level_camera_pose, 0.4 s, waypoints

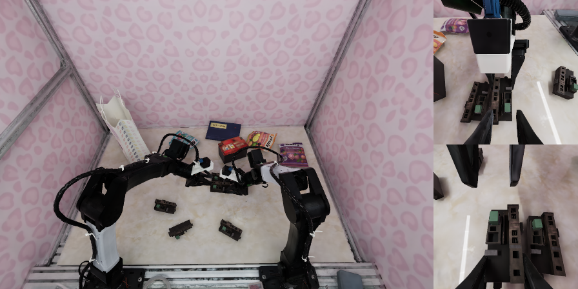R 37 833 459, -77 64 4, 8 3 100, 41. L -39 771 458, 84 54 -7, -7 -1 -100, 31. Camera 880, -1 76 65, 100 1 0
R509708365423564504508503600041 L490693365584554493493499400031

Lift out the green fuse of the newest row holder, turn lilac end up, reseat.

R509708366422563506508501600000 L490695364583555493493498400032
